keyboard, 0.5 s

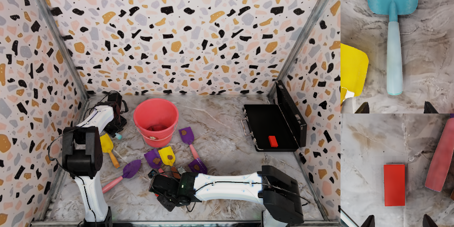R -10 808 256, -24 94 24, 65 -3 76, 50. L -273 795 568, -17 95 26, 56 -12 82, 53. Camera 876, 0 76 65, 100 0 0

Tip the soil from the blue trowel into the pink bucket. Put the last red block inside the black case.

R> f1
